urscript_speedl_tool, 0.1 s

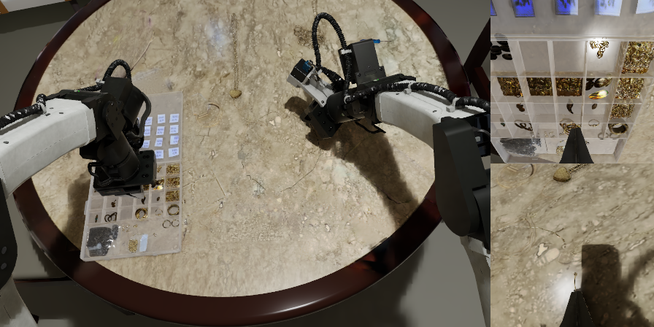R 65 714 528, -59 72 36, 59 7 81, 0. L -259 681 347, 0 100 -2, 100 0 9, 0. Camera 727, -8 86 51, 100 9 0

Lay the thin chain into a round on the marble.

speedl(in_tool([0.014, -0.010, 0.020, 0.10, 0.00, -0.09]), a=5) # right
rq_move(255) # right
speedl(in_tool([0.000, 0.000, 0.000, 0.00, 0.00, 0.00]), a=5) # left
rq_move(255) # left
